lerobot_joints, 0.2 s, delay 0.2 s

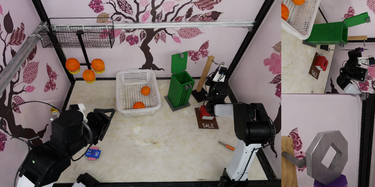R joints 0 112 59 65 23 -5, 537 -365 261, 90 -38 19, -39 -92 0, 24. L joints -31 39 69 -54 0 -78, 180 188 369, 77 -48 -42, 23 -39 89, 61. Camera -139 77 873, 65 -1 -76, -2 -100 -1
{"right_j1.pos": -0.2, "right_j2.pos": 111.9, "right_j3.pos": 58.5, "right_j4.pos": 65.4, "right_j5.pos": 22.6, "right_j6.pos": -4.6, "right_grip.pos": 25, "left_j1.pos": -31.1, "left_j2.pos": 38.9, "left_j3.pos": 68.8, "left_j4.pos": -54.4, "left_j5.pos": 0.5, "left_j6.pos": -77.9, "left_grip.pos": 64}

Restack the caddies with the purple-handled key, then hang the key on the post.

{"right_j1.pos": 0.6, "right_j2.pos": 113.1, "right_j3.pos": 58.7, "right_j4.pos": 68.6, "right_j5.pos": 22.4, "right_j6.pos": -5.0, "right_grip.pos": 0, "left_j1.pos": -31.1, "left_j2.pos": 38.9, "left_j3.pos": 68.8, "left_j4.pos": -54.4, "left_j5.pos": 0.5, "left_j6.pos": -77.9, "left_grip.pos": 64}
